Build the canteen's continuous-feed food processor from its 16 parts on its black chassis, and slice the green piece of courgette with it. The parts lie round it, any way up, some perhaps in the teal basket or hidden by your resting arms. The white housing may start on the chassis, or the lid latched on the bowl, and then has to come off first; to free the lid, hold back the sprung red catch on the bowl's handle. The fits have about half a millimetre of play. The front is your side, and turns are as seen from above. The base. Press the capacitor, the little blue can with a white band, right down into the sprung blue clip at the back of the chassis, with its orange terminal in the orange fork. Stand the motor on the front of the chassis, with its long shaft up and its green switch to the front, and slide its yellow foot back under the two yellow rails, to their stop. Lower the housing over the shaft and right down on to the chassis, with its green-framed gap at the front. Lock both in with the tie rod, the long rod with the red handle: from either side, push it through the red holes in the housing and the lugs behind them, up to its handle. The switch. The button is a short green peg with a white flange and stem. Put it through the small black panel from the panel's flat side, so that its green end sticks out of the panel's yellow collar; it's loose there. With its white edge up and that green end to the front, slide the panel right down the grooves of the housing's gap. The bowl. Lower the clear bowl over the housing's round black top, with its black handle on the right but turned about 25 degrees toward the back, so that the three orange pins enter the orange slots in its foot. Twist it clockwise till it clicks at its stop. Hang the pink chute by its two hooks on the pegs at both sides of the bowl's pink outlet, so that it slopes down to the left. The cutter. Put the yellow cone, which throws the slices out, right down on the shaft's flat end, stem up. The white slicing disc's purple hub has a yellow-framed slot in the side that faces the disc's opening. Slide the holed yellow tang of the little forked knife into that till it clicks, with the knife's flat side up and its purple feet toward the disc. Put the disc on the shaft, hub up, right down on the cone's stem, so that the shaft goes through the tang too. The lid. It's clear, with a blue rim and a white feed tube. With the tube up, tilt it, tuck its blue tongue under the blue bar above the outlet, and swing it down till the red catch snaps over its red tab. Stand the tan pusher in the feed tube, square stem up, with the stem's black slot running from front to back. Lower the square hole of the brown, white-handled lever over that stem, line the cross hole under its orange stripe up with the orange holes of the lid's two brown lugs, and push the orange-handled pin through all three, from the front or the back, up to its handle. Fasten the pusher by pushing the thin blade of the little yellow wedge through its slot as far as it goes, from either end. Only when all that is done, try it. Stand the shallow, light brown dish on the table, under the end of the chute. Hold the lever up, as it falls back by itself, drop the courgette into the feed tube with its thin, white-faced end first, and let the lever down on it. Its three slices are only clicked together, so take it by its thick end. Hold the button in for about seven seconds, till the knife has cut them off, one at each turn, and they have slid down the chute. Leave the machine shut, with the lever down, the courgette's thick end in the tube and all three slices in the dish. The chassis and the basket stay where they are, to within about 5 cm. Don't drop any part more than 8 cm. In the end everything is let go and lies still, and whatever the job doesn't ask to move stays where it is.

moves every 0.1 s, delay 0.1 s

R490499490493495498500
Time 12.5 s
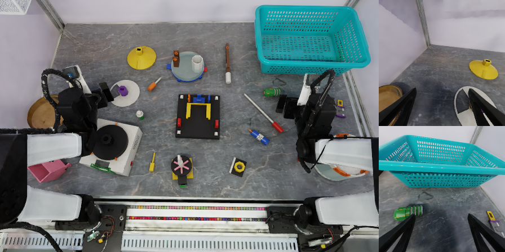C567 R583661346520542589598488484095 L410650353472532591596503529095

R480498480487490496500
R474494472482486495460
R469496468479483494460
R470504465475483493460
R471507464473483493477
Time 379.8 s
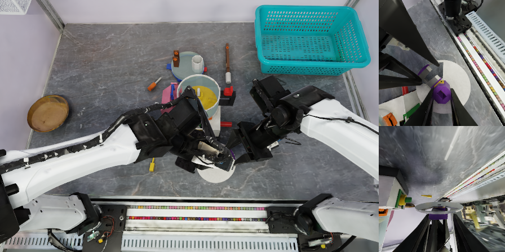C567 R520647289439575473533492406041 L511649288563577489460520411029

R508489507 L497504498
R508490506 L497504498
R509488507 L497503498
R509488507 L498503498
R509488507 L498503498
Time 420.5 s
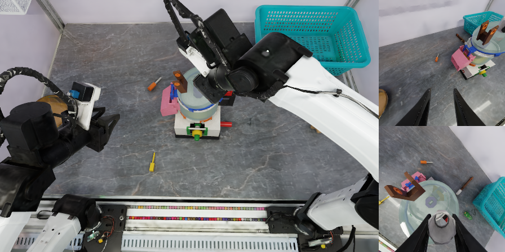C567 R507618333478583551569476568038 L444624314537555575590500456041

R498501506500501503490
R500500506500501503490
R503499505500501503490
R504498504500501503490
R505497503500500503490
R505498504501500503490
R504498504
R504499503
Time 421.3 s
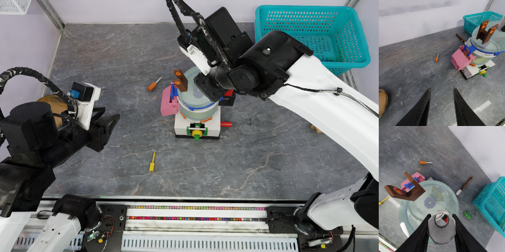C567 R507618334478583551570477568038 L444624314537555575590500456041

R504500501
R505500500
R505500500
R505500500
R505500499
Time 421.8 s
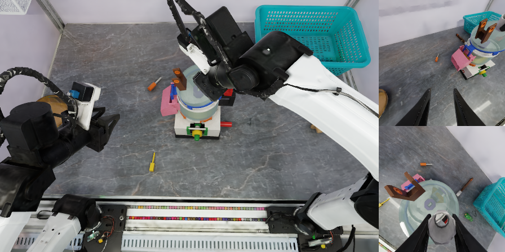C567 R507618335476583551570478568038 L444624314537555575590500456041

R505498498
R504496498
R504495497
R503496498
R503498498
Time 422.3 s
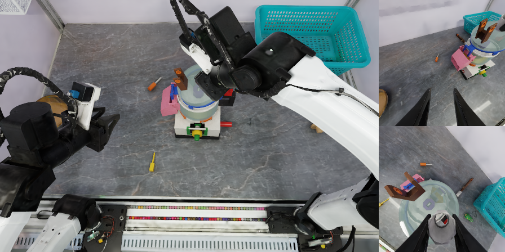C567 R508618335475582551570478568038 L444624314537555575590500456041

R502500499
R502502499
R501502499
hold
hold
